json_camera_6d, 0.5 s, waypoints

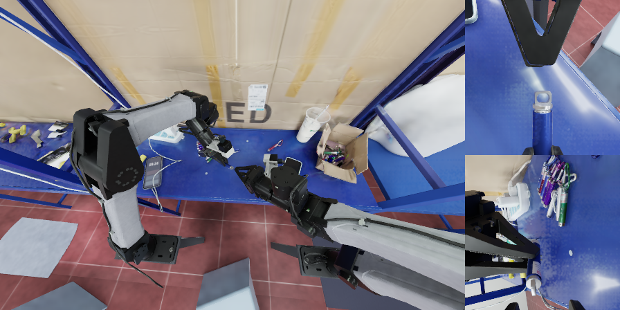R 27 62 462, -67 -32 67, 37 63 68, 34. L -31 28 497, 54 77 34, -67 64 -39, 12. Camera 550, -3 -52 -85
{"right": {"position": [0.027, 0.062, 0.462], "rotation": [0.639, -0.706, 0.306, 0.374, 0.632, 0.678], "gripper": 0.034}, "left": {"position": [-0.031, 0.028, 0.497], "rotation": [0.516, 0.020, -0.856, -0.668, 0.635, -0.388], "gripper": 0.012}}

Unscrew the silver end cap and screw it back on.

{"right": {"position": [0.011, 0.051, 0.470], "rotation": [0.618, -0.741, 0.263, 0.394, 0.581, 0.712], "gripper": 0.034}, "left": {"position": [-0.031, 0.028, 0.497], "rotation": [0.516, 0.020, -0.856, -0.668, 0.635, -0.388], "gripper": 0.000}}
